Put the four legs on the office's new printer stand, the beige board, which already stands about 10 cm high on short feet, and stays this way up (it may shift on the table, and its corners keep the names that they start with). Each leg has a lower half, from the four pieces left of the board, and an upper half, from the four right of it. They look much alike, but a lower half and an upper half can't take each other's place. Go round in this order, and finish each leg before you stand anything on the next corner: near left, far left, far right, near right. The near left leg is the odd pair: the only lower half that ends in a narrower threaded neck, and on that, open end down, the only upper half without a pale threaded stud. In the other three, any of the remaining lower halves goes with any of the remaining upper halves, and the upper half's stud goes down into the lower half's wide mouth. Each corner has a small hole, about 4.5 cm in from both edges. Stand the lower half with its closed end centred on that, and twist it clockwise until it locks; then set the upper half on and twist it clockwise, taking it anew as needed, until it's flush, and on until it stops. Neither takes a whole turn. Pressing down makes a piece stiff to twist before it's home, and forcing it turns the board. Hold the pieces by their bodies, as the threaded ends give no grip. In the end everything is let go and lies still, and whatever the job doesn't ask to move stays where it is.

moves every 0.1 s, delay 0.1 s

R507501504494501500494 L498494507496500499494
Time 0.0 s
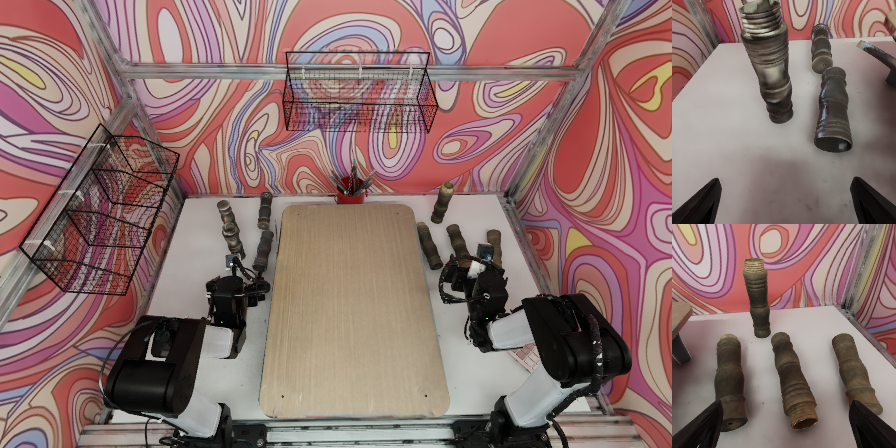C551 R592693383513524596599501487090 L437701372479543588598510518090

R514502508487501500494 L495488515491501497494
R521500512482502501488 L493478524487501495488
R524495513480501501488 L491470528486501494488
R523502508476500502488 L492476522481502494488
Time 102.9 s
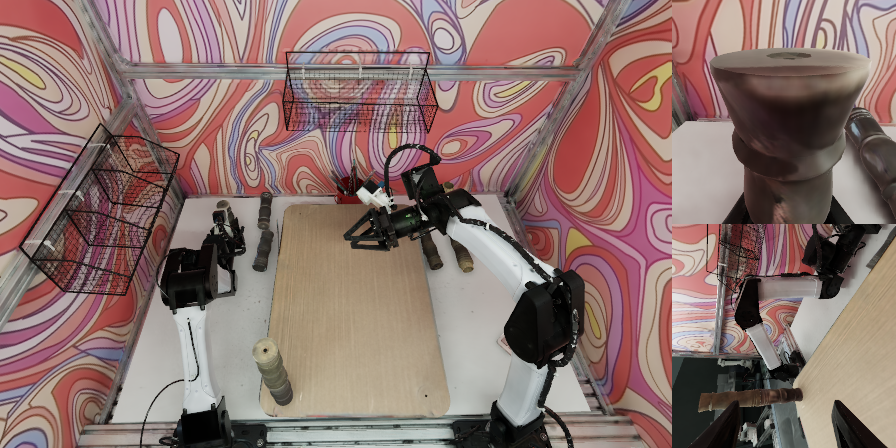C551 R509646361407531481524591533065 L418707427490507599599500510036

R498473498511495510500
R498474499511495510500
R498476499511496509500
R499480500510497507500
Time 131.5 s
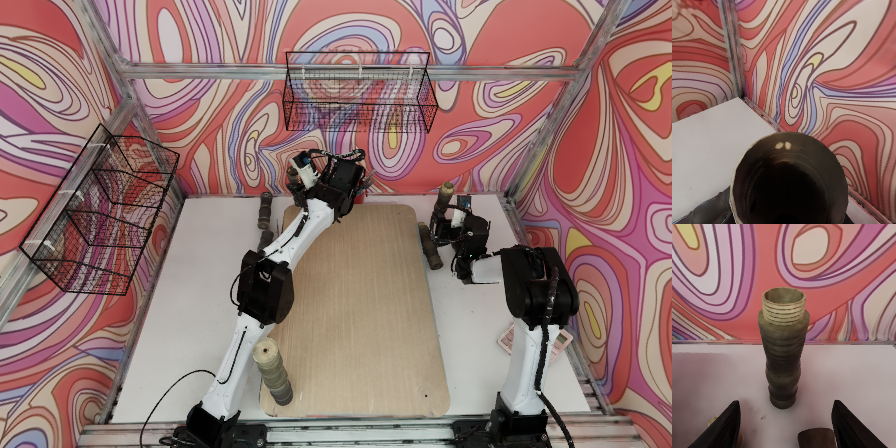C551 R587694424498525597600500502065 L472663425428526565565492575036

L495518493495497506500
L495514493497497506500
L496514493497497506500
L496516493496498506500
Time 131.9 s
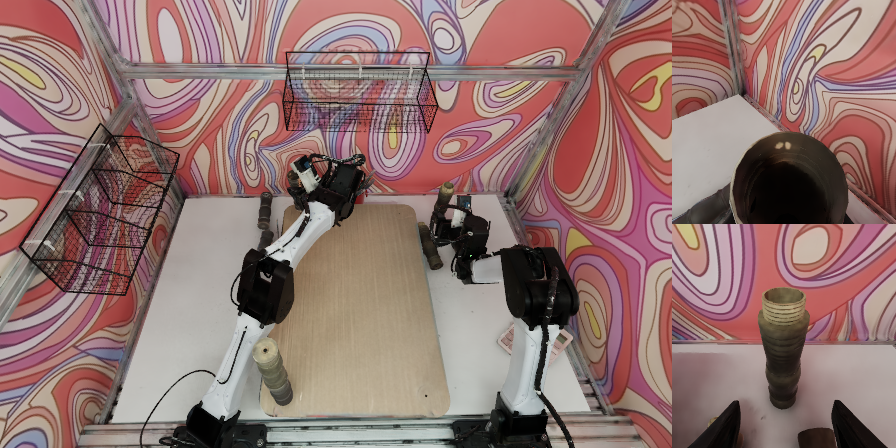C551 R587694424498525597600500502065 L472668425428526564565494576036

L496511493496498505500
L496512493495498505500
L497515493493500505500
L498517493492500505500
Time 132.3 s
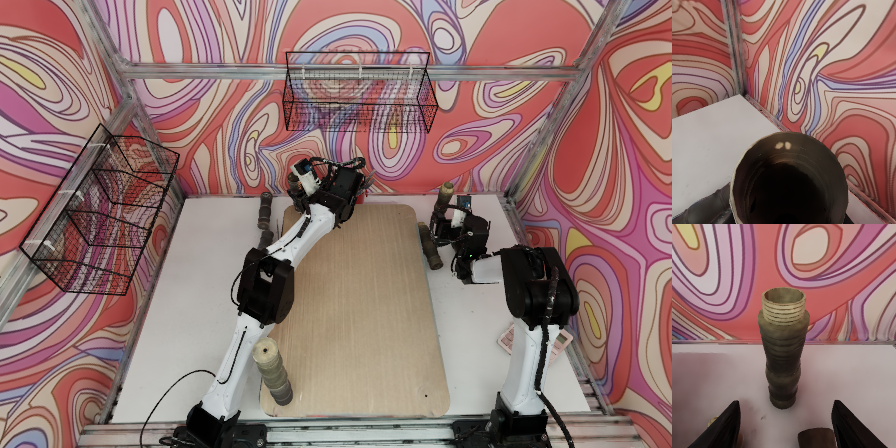C551 R587694424498525597600500502065 L472668425427525564564492576036

L498519493491501505500
L499521493489502505500
L499521493489502505500
L499521492488502504500
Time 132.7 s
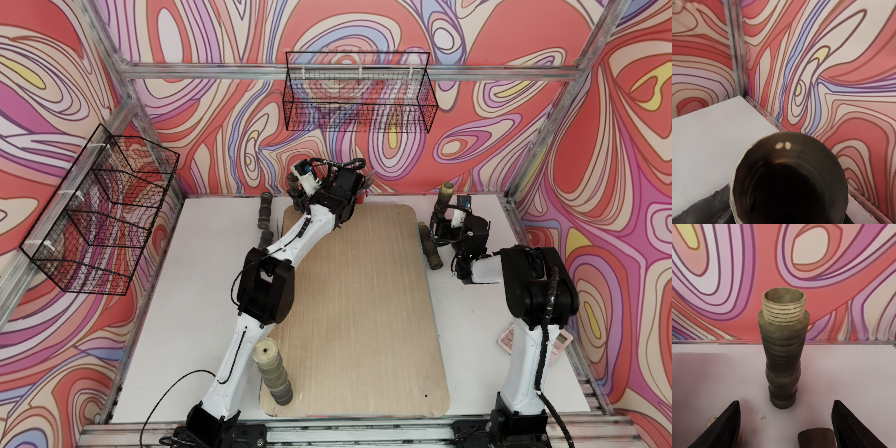C551 R587694424498525597600500502065 L471668425426523563563491577036

L499522492488502504500
L499522492488502504500
L499522492488502505500
L499522492488502505500
L499521493488502504500
L500521494489502503500
L502519496491502502500
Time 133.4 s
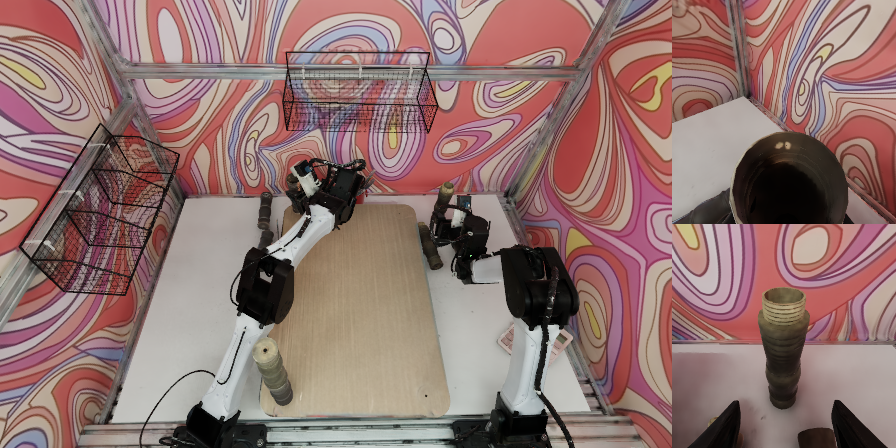C551 R587694424498525597600500502065 L470670423425525562563498577036

L503513500496502500500
L503506499497501502500
L503504499498501502500
L503504499
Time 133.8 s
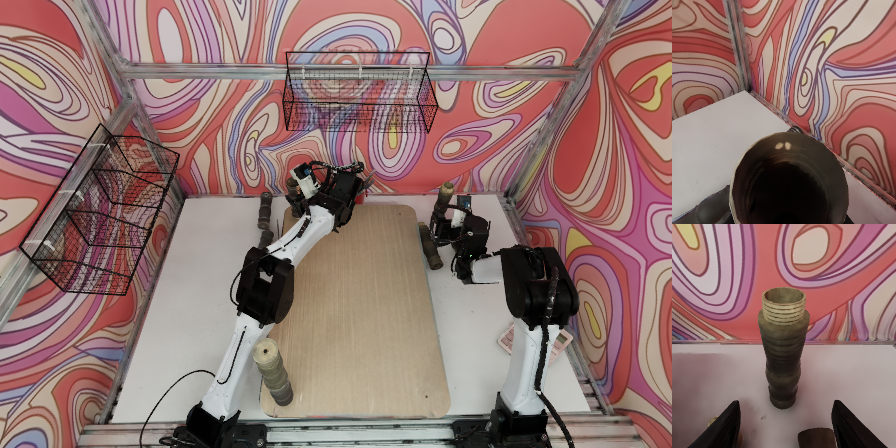C551 R587694424498525597600500502065 L470672423426527562564498577036

L503504499498501502500
L503504499
L502504499
L502504499
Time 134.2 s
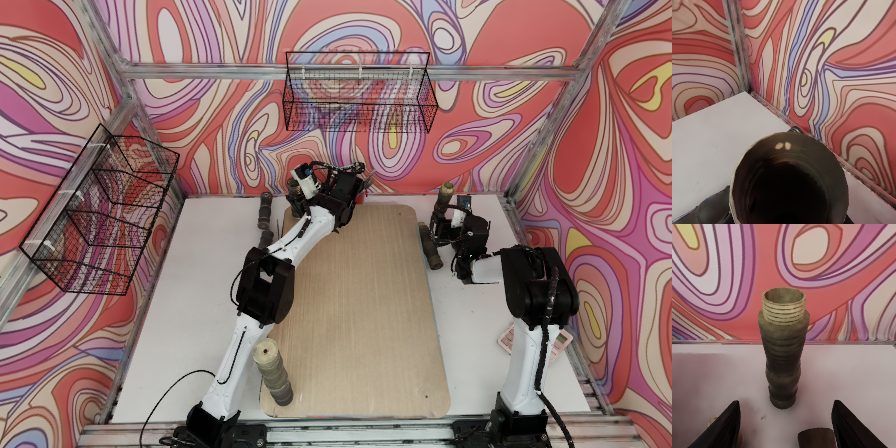C551 R587694424498525597600500502065 L470672423426526562564499577036

L502503500
L501503500
L501503500
L501503500
L501503500
L501503500
L501503500
L501503500
L501503500
L501503500
L501503500
L501504500498502500507
L501506500498504500500
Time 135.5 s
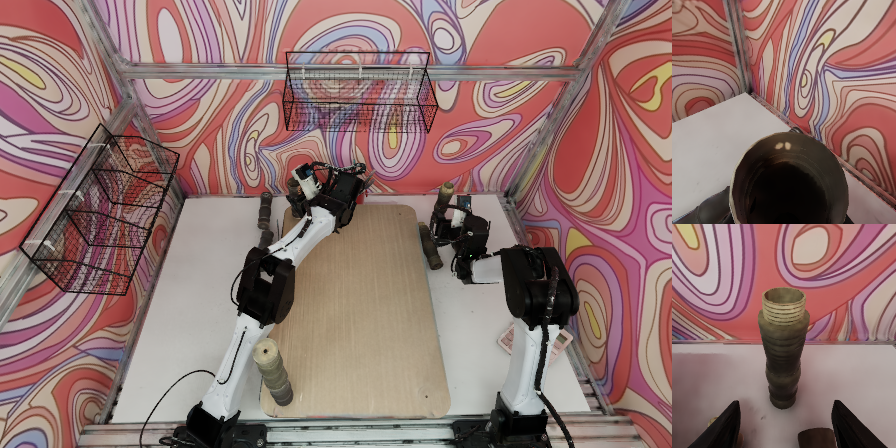C551 R587694424498525597600500502065 L471672423426525562564499577036

L501508501499505500500
L501509502498507500500
L501511503497508500500
L501513504496508501500
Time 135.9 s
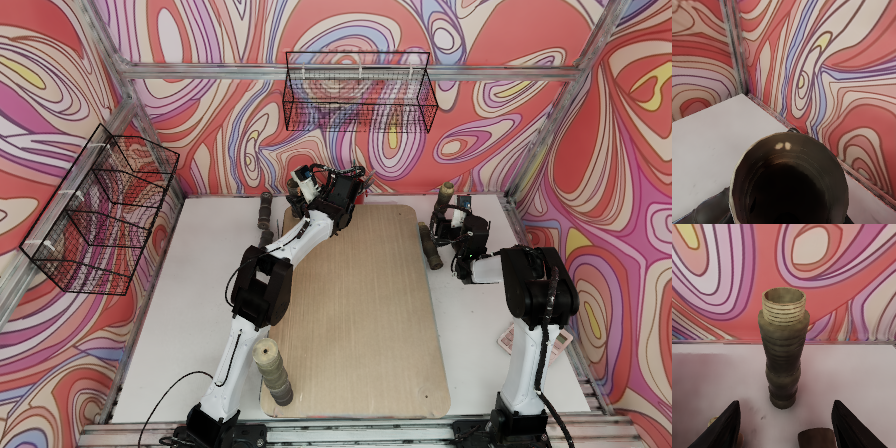C551 R587694424498525597600500502065 L471672422428524565567496574036

L501513504496509501500
L501513504496510501500
L500512505496511500500
L500512505496511500500
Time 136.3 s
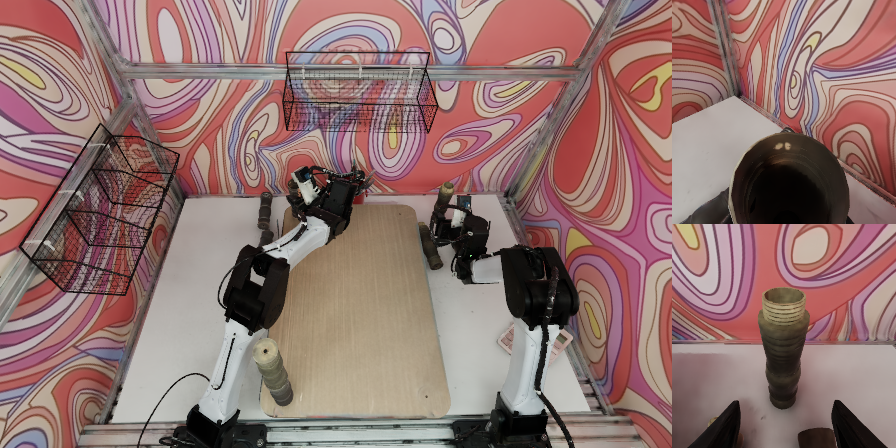C551 R587694424498525597600500502065 L472672422434524571572497569036

L498512506496512500500
L498512506497513500500
L498511507497514501500
L499511507497515501500
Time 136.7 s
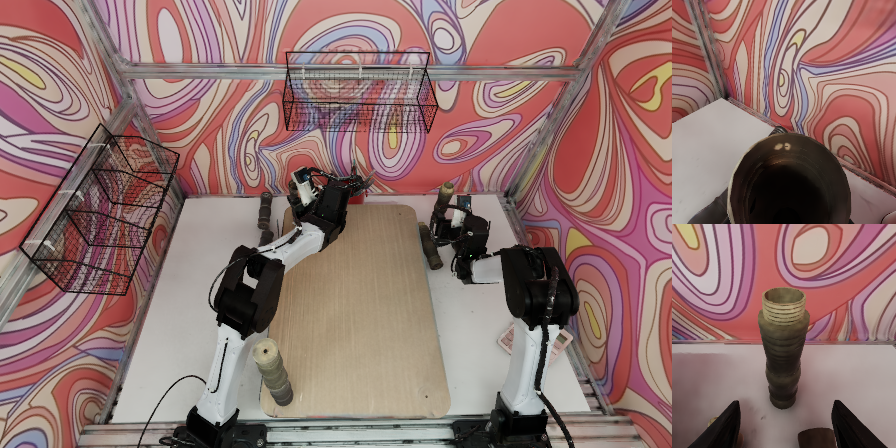C551 R587694424498525597600500502065 L472672422442524578580498560036

L499511507497517501500
L499511507497519501500
L499511507498522501500
L500510507498524501500
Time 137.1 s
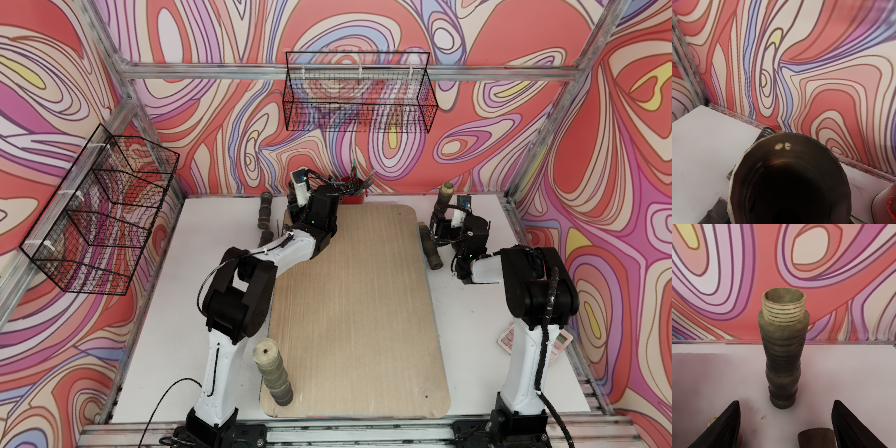C551 R587694424498525597600500502065 L473672423457524587589499545036

L500508507499526501500
L500508506499527501500
L501507505499527501500
L502505503499527502500
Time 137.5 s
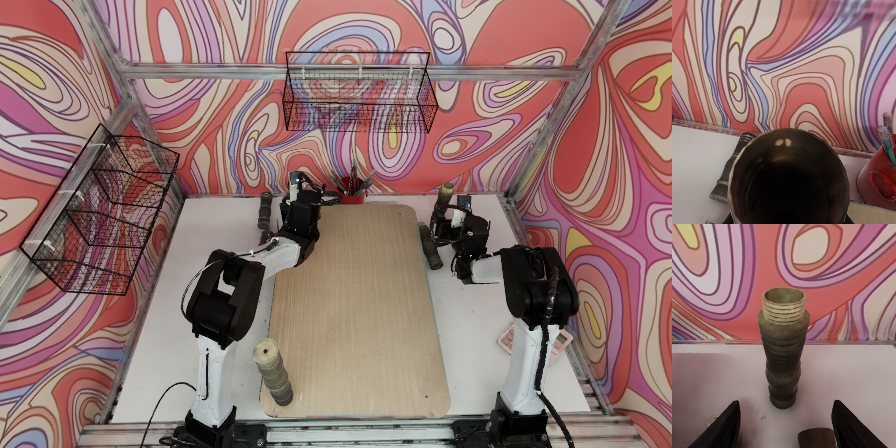C551 R587694424498525597600500502065 L473673424481524595598500519036

L502504502499527502500
L502503501500527501500
L501503500499527501500
L501504499499527501500
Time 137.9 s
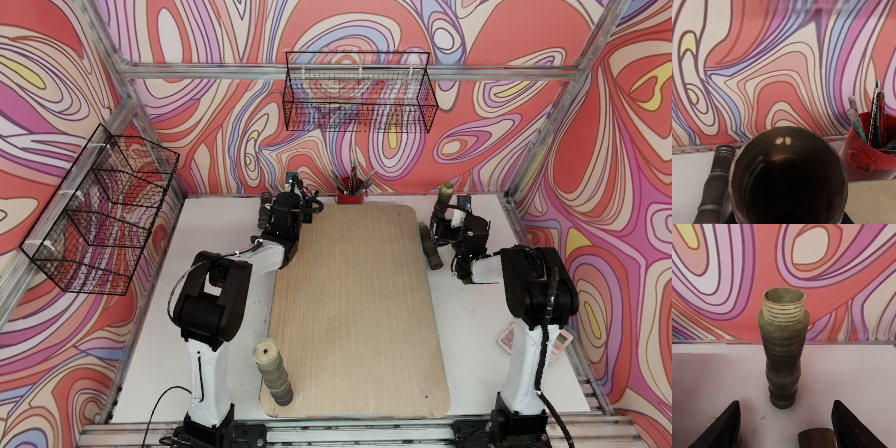C551 R587694424498525597600500502065 L475674424509525597600502491036

L501504498499528501500
L501504498499528502500
L501504497499527502500
L500504498499527502500
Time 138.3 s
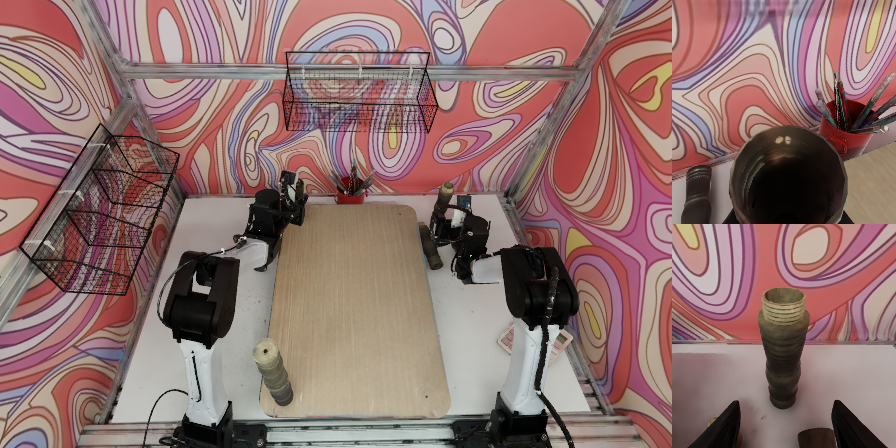C551 R587694424498525597600500502065 L476674424533525591594502465036

L500505499499527502500
L500504499499527502500
L500505498499526502500
L500505498499526502500
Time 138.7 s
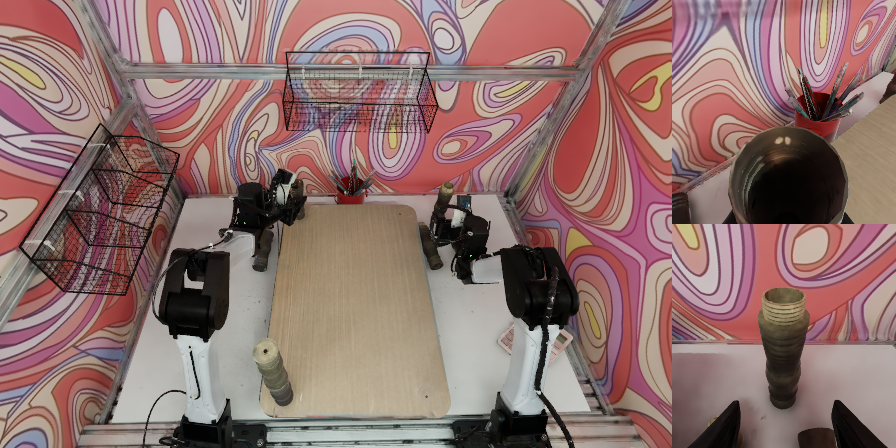C551 R587694424498525597600500502065 L477674423560525576578503437036

L499505497500525502500
L499505497500524502500
L498505497501516502500
L498505498501509502500
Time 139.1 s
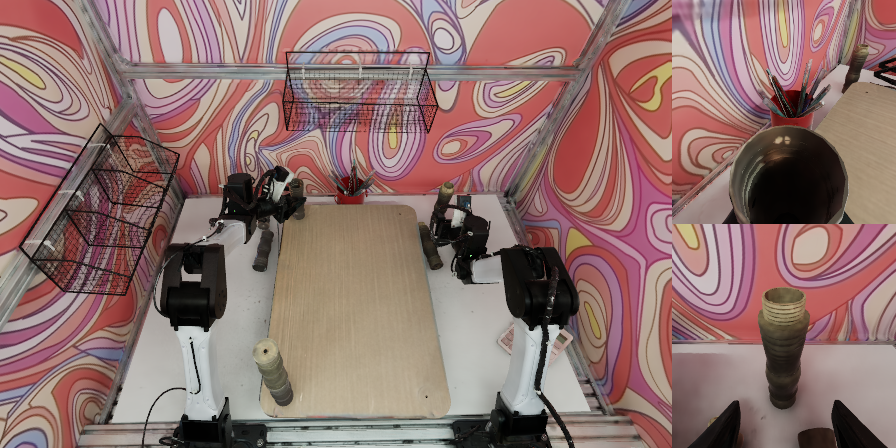C551 R587694424498525597600500502065 L477674422577526558560502420036

L497505499501503502500
L497504500501502502500
L497503501
L497504501
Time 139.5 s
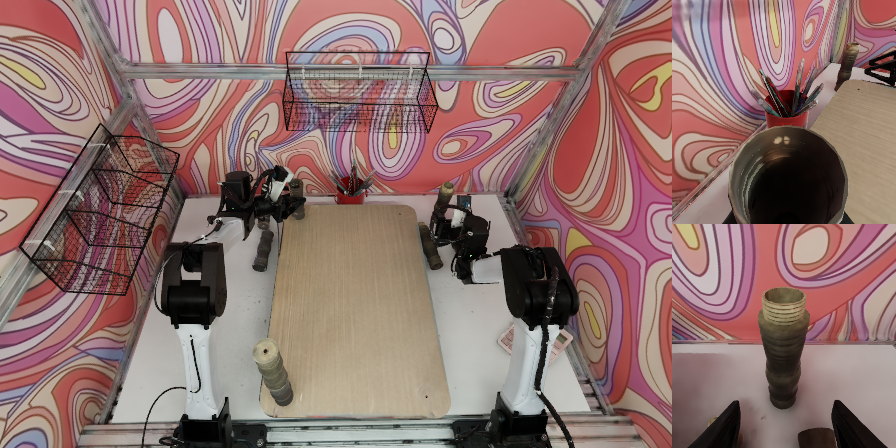C551 R587694424498525597600500502065 L477674422578526557559502419036

L497504501
L497503501
L498503501
L497503501
L497503501
L498504501
L497503501
L497503501501501501518
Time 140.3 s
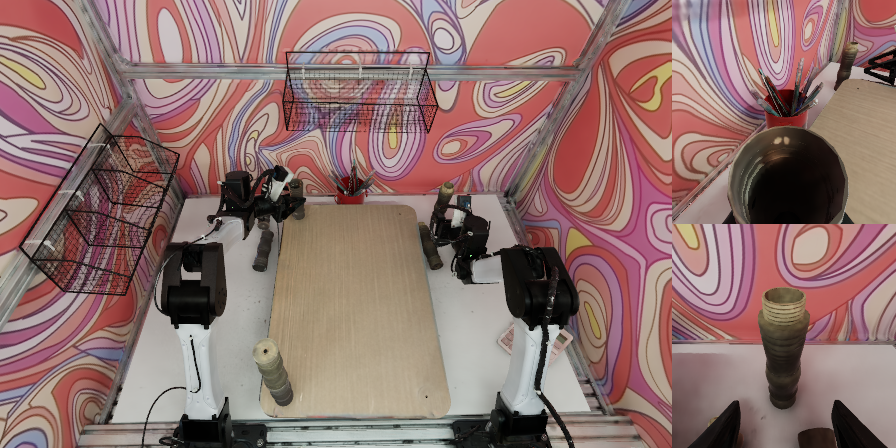C551 R587694424498525597600500502065 L477674422578526557559502419036

L498503501501501501518
L497499503503500501511
L495484508507498501500
L495479508508498500500
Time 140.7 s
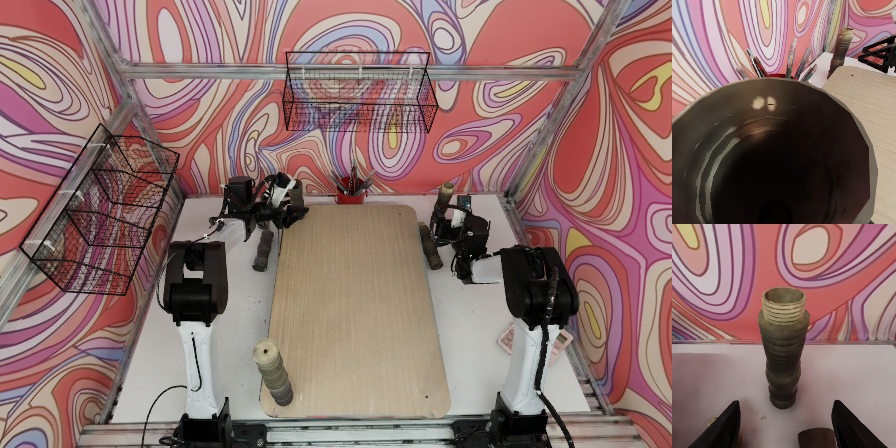C551 R587694424498525597600500502065 L478681420579530553556498417053

L495479508508497500500
L495479509507490500514
L495480510507482499514
L494481510506475499508
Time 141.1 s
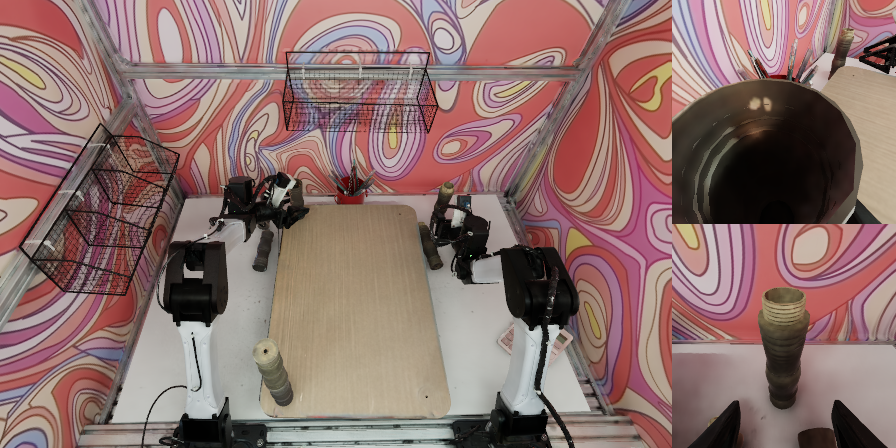C551 R587694424498525597600500502065 L478681420578530554558498418063

L494474513508471499500
L490468517509468499500
L488469517509467499500
L487470516509466498500
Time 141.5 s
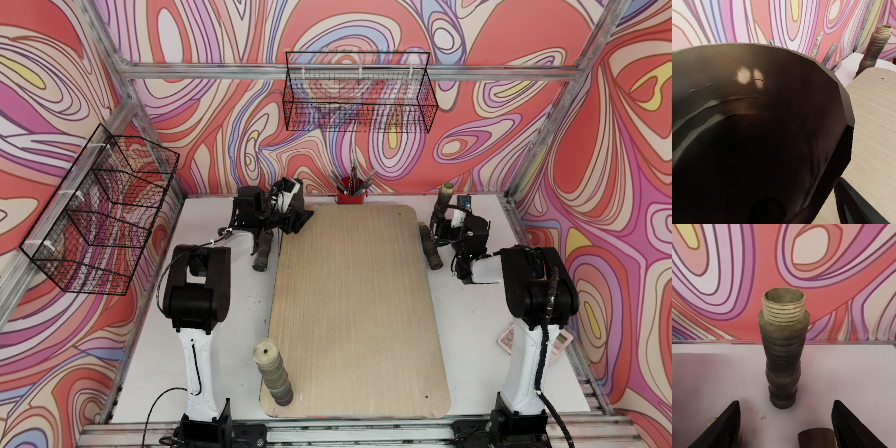C551 R587694424498525597600500502065 L479683420562532571576498435067

L485470515508466498500
L484471514508465498500
L482471512508465497500
L481473510508465497500
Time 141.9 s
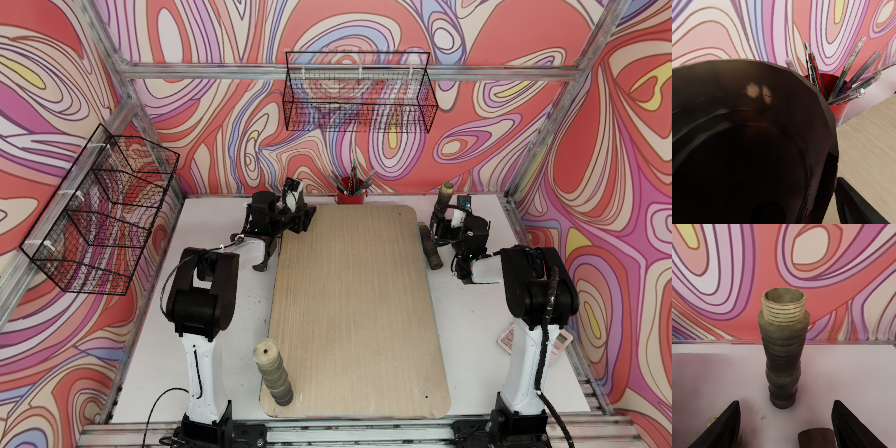C551 R587694424498525597600500502065 L480682422541532585590500457067

L480473509508465497500
L479473508508465497500
L479473506508465496500
L480474505508465496500
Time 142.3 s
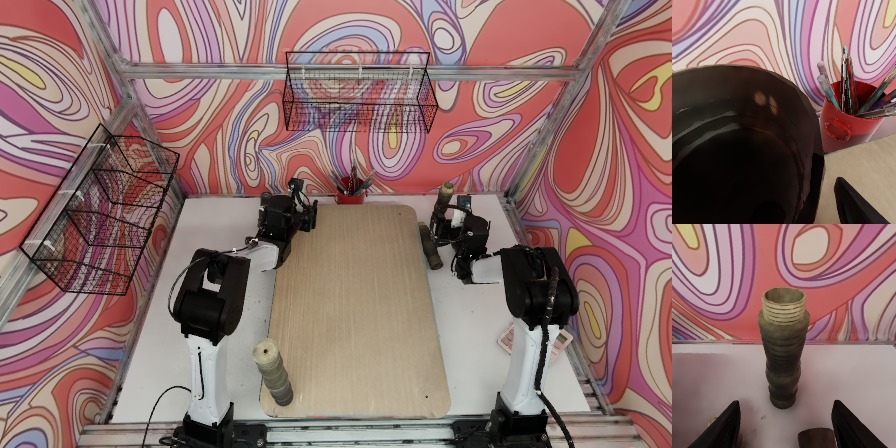C551 R587694424498525597600500502065 L479682423517532593598502481067

L480474505508464496500
L480475506508464496500
L480478506507464497500
L479486504506464497500
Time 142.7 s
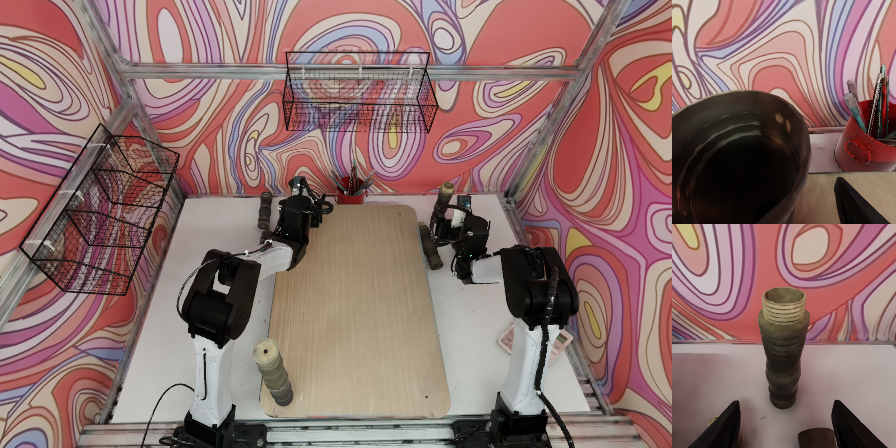C551 R587694424498525597600500502065 L478678424492528596600501508067

L479491501504464498500
L479492499504466498500
L480493498504469498500
L481493496504474499500
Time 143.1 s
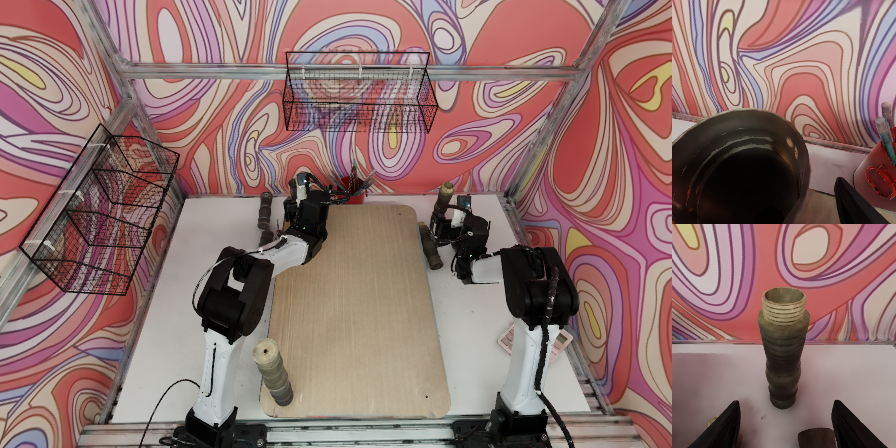C551 R587694424498525597600500502065 L476677426468527591594500533067

L483494496503478499500
L484495496503483500500
L485495497503487500500
L486495497503489500495
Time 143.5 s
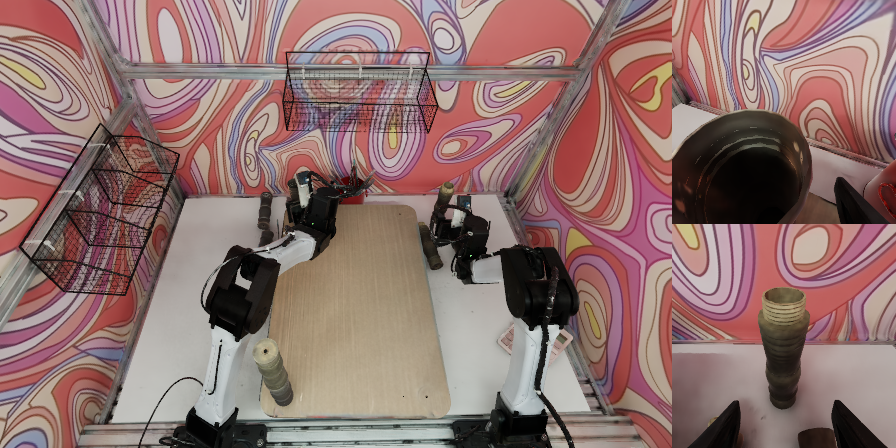C551 R587694424498525597600500502065 L475677425459527587590499543067

L488495498503491500495
L489494499503491500492
L491494499503493501492
L493495499502494501492
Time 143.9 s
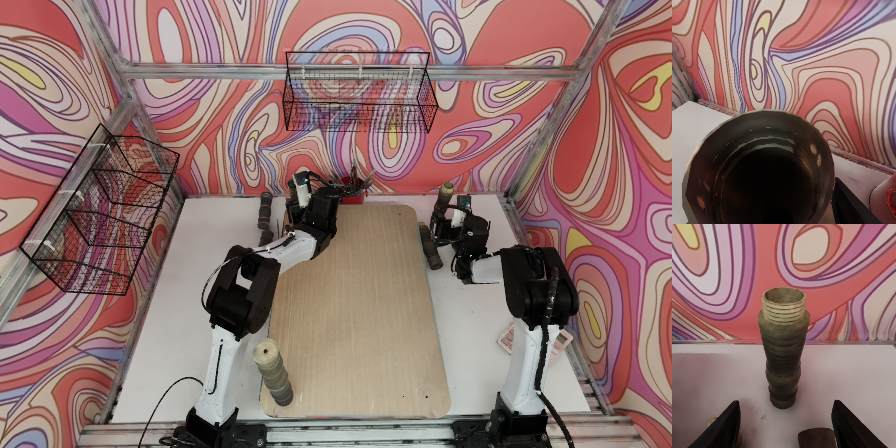C551 R587694424498525597600500502065 L473676425454526585588499548057

L495498499501497501492
L497498500501498500492
L499500500500500500492
L500500500500500500492
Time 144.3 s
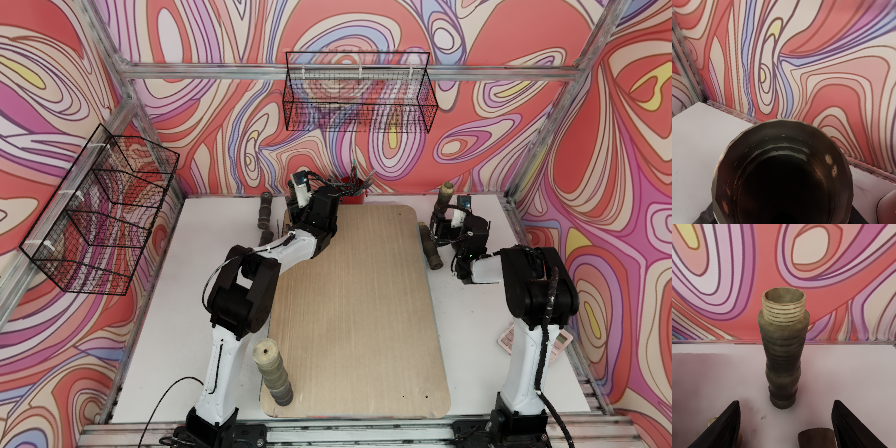C551 R587694424498525597600500502065 L472676425451525583586499551047

L500500501500501500492
L500500501500501500492
L500500501500501500492
L501500501500501500492
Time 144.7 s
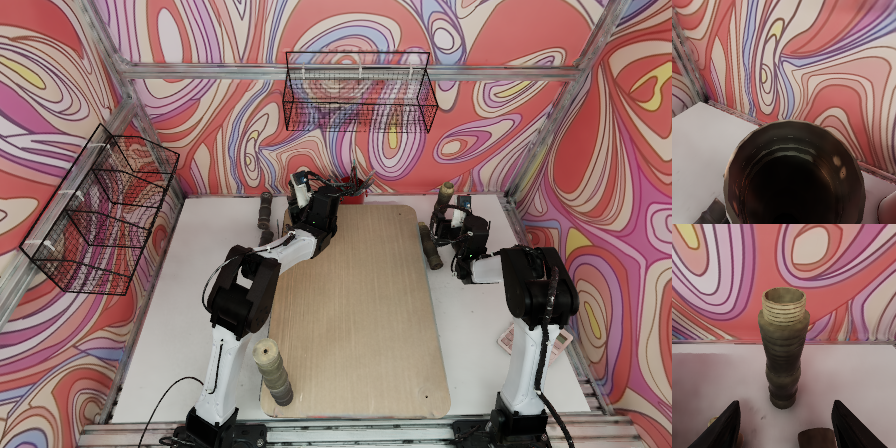C551 R587694424498525597600500502065 L472676424450525583586499552036

L502501501500501500495
L502500501500501499495
L501500501500501499506
hold
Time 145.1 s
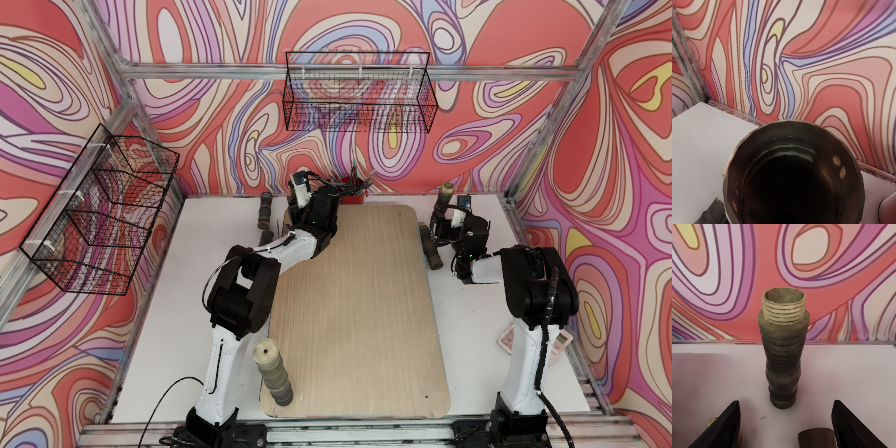C551 R587694424498525597600500502065 L472676424450525583586499552036

L502500501
L502500501
L502500501
hold
L502500501
hold
L502501501500505500500
L502503501500509500500
L503504502501516500500
L504505501500522500500
L505507502499526501500
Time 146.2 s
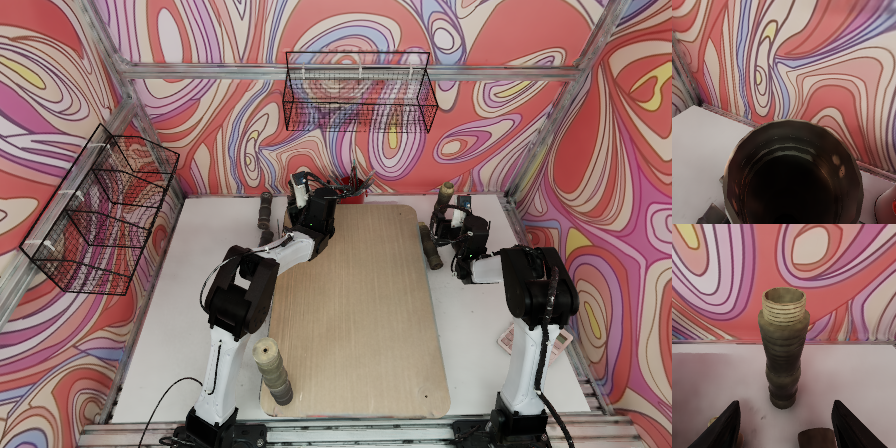C551 R587694424498525597600500502065 L472676425459523588590498543036

L506508502499527502500
L506508502499528502500
L506508501499528502500
L506508500498529502500
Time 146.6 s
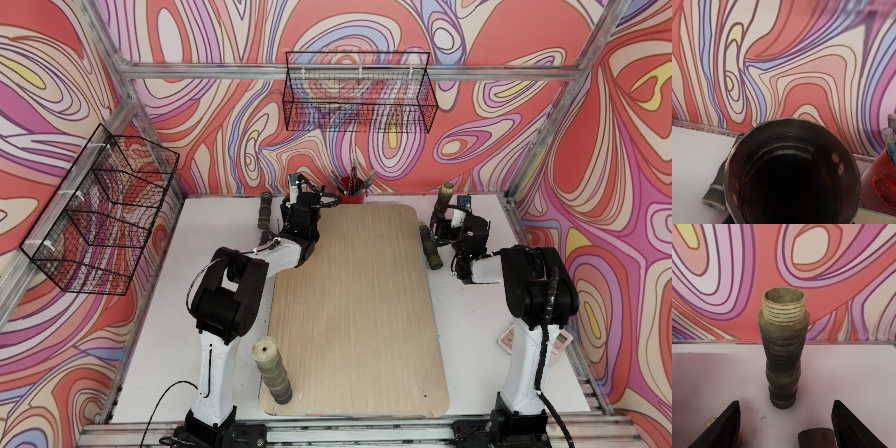C551 R587694424498525597600500502065 L473675426478522595597498523036

L506508498498528503500
L506508497498529503507
L506508495498529503500
L504508494498521503500
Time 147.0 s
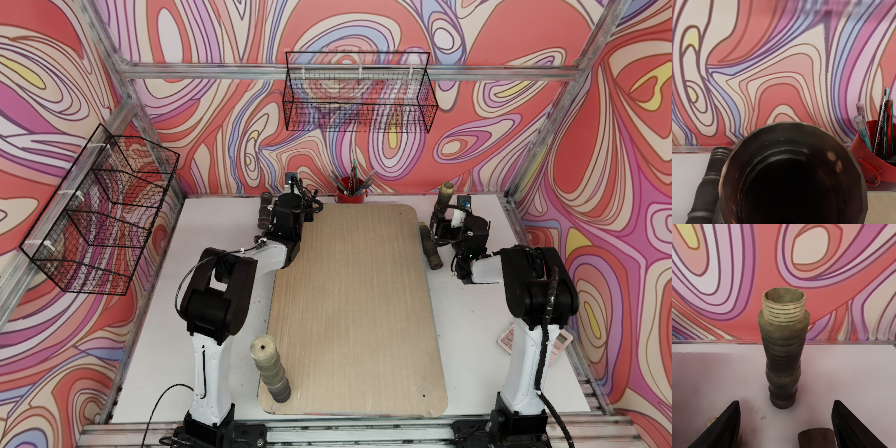C551 R587694424498525597600500502065 L474676427503522598600498497036

L503507493498513503500
L501507492497506503500
L500507492497503502500
L499507492497502502500
